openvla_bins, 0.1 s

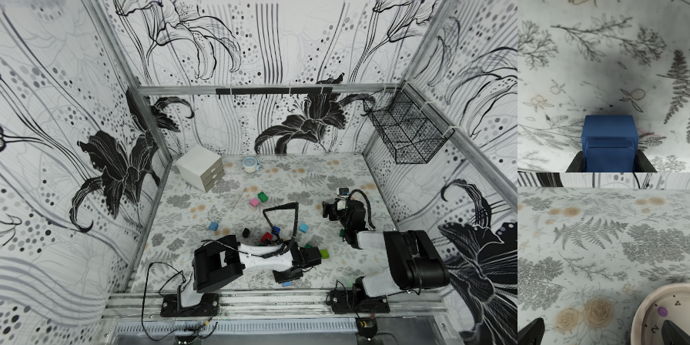R 341 140 952, -8 -37 92, 100 -4 6, 91. L 102 402 815, 1 64 77, 98 -16 12, 31. Camera 906, -1 -64 -77

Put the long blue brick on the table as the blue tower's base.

128 128 128 128 128 128 255 127 122 122 128 128 128 0
